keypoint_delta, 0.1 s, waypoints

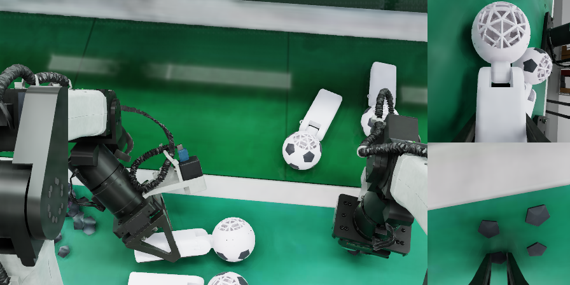R 219 696 240, 0 100 -1, 96 0 -27, 17. L -63 668 228, 61 62 -49, 17 -70 -69, 44. Camera 709, 0 85 52, 100 0 0

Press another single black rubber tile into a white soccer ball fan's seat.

R500470501517500493483500503 L500502501492533532506471471
